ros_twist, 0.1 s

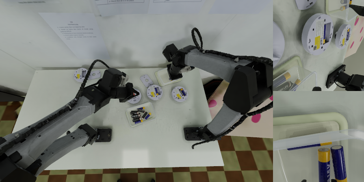R 358 -176 38, 11 -20 -97, -98 -21 -7, 27. L 209 61 124, 16 -75 -64, 17 -62 77, 0. Camera 45 73 627, 34 -1 -94, -1 -100 1

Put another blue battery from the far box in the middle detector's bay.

right_twist: {linear: {x: 0.000, y: 0.000, z: 0.000}, angular: {x: 0.00, y: 0.00, z: 0.00}}
right_gripper: {position: 0.028}
left_twist: {linear: {x: 0.000, y: 0.000, z: 0.000}, angular: {x: 0.00, y: 0.00, z: 0.00}}
left_gripper: {position: 0.000}
